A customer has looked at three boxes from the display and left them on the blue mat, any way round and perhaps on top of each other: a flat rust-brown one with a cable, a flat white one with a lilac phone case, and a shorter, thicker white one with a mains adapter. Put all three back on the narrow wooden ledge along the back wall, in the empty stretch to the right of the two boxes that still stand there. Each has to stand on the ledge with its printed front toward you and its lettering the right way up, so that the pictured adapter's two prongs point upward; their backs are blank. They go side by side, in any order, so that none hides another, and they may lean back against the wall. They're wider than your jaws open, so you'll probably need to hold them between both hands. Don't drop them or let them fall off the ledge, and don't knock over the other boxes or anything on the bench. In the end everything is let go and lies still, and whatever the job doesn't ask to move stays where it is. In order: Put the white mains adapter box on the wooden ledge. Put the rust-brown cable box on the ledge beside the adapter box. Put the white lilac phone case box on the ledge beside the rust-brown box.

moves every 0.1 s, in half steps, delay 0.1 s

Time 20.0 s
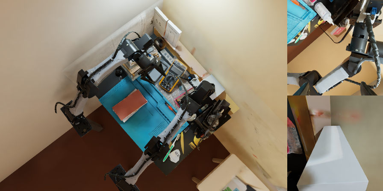C578 R583813330561562549549422539046 L511779332566541437572440537072

R521400515528498468509
R527374520533498460511
R529372520533498458507
R535396522529500462505
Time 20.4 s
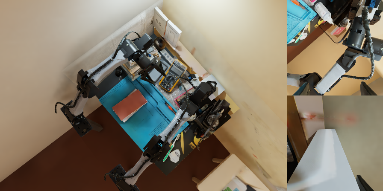C578 R586807334568548556538412529062 L511779332566541437572440537072

R538418525524500466500
R533438518516500473500
R529454516511500479500
R525460512511500483500
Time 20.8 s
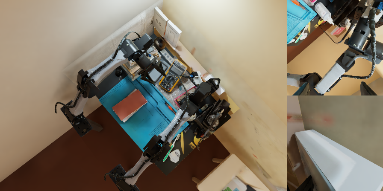C578 R588804335570543557533410526063 L511779332566541437572441537072

R523462512511500483500
R523462512511500483500
R523462510511500483500
R523464510511500483500
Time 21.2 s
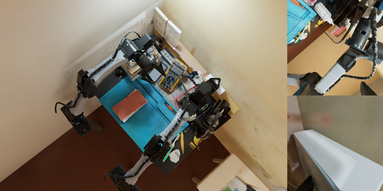C578 R588804335570543557533410527064 L511779332566541437572441537072

R523464510511500483500
R523464510511500483500
R523464510511500483500
R521464509511500483500
R523464510511500483500
R521464509511500483500
R523464510511500483500
R521464509511500483500
R521464509511500483500
R500500500500500500500
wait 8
R502496500502500498500
R502492502502500496500
R506486504504500494513
R508480507507500490513
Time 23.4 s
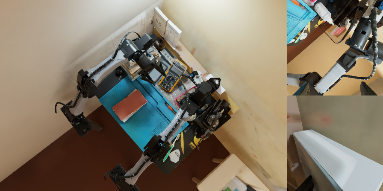C578 R589802336571541558532409525072 L511779332566541437572441537072

R511478509509500489514
R513482509507500488508
R517494509505500490500
R519502509503500488500
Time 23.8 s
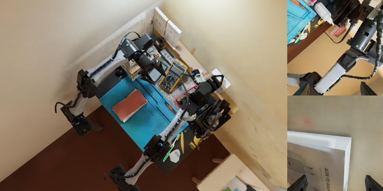C578 R590798338573533561526405519083 L511779332566541437572441537072

R518512505499500492500
R512518501
R510518499
R508520497
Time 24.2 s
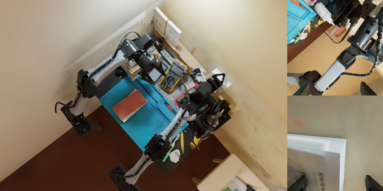C578 R592797339573529561523404518083 L511779332566541437572441537072

R506520496
R506520496
R506520496
R506520496
R506520494
R506518494
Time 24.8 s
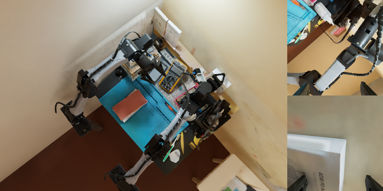C578 R592797339574528562522404518083 L511779332566541437572441537072

R504518494
R504518494
R504518494
R504518494
R504516494
R504516494
R504516494
R502516496
R502516494
R502516496
R502516496
R502514496
R502514496
R502514496
R502512496
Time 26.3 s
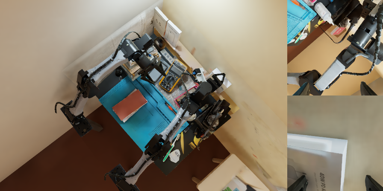C578 R592798339574529561522404519083 L511779332566541437572441537072

R500510498
R500506498
hold
hold
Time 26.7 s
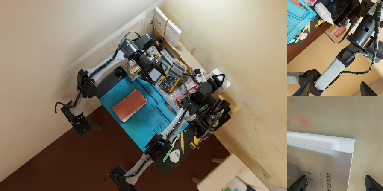C578 R592800339573531561523405520083 L511779332566541437572441537072

R498490502
R498488502
R498486504
R498484504
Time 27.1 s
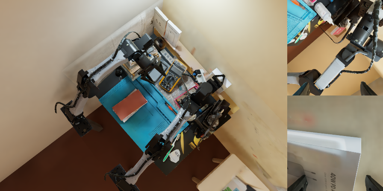C578 R593801338574532560524405521083 L511779332566541437572441537072

R498486504
R498484504
R496484504
R496484504
R494480502
R492474499
R486462495504498498507
R479446491504498498507
R469428484504498498506 L498504502504500498500
R459396481508498495500 L496506502508500497500
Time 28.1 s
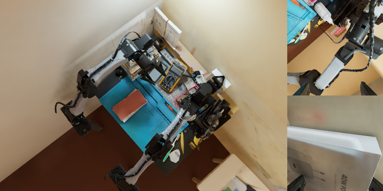C578 R592805336573536557527407524091 L512779332566541437572441537072

R440372474514498495500 L490514503518502495500
R424366471518496497500 L482520503527504492500
R408376466526496508500 L470518502539506489493
R394386469531496514500 L462516501549508485493
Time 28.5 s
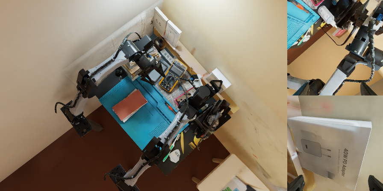C578 R584799326573540555532409525091 L509785332564545438573439531067

R374414469538498529500 L456516503557512482491
R362438471543498541500 L454524505561514480495
R348464472548504557500 L446536502563518482493
R342482471551506570500 L442544502565520482495
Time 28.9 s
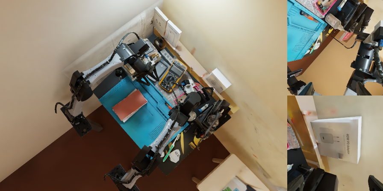C578 R569799318568547556549414514091 L503790330563552443570431515059

R331498473553512584492 L436544500567524482492
R323512474550516592492 L432542497569526483495
R321518476546522597482 L428538493567528484493
R317522478541524601486 L426538491567528484495
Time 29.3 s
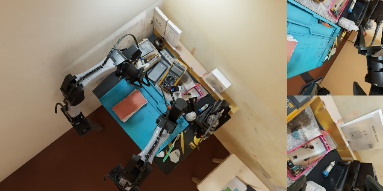C578 R543808311550563559582444490074 L490798327560564451566426485048

R317524474535530603480 L425540489565528486493
R315524472531532604486 L425542489563528488500
R316522468523536602480 L425542489561528488494
R316520466517538601486 L425546487559530490495
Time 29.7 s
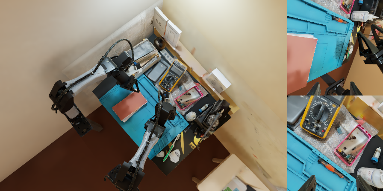C578 R521817305531575558594482472052 L480804323557571458560429463041

R318516460509540599479 L423550485557530490494
R321516454504540596485 L423552485557530492500
R325516450498542592476 L423558485555528492500
R327516446492542588483 L425562485555528492500
